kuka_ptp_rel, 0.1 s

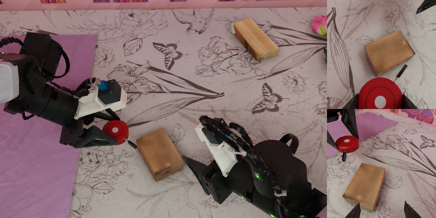R joints 42 93 22 49 -5 -2, 286 -33 88, 64 67 -39, 72 -69 0, 52. L joints -9 108 69 -43 46 76, 332 130 85, -2 -72 -69, -100 -1 5, 50. Camera -3 -1 703, 53 5 -85, 2 -100 -4

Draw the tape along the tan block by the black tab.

R: PTP_REL {A1 -3.54, A2 2.74, A3 5.27, A4 -6.60, A5 -9.95, A6 -6.58}
R: GRIP(52.4)
L: PTP_REL {A1 -1.02, A2 -5.71, A3 -7.11, A4 6.81, A5 -3.91, A6 -9.11}
L: GRIP(8.9)
